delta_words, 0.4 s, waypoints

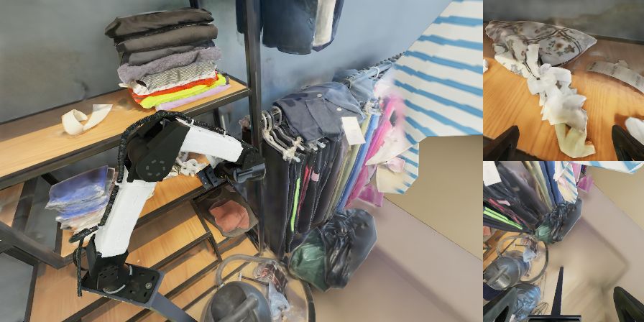R 519 245 255, 9 89 45, 97 1 -22, 94. L -170 501 514, -68 42 60, 66 0 75, 93. Camera 840, -6 68 73, 100 9 0

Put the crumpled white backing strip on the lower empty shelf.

R right 0 L left 14 down 16 away 10 tipaway 1 cw 3 tipleft 1 open 1
